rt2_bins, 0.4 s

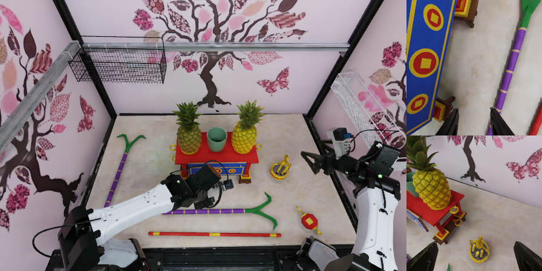R 295 -324 300, 80 49 -34, 52 -85 0, 91. L 211 42 147, 42 -32 -85, -90 -25 -35, 38. Camera -118 65 880, 63 -1 -77, -1 -100 0

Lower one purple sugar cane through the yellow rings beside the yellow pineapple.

0 128 128 128 128 128 128 0 116 123 94 145 174 106 149
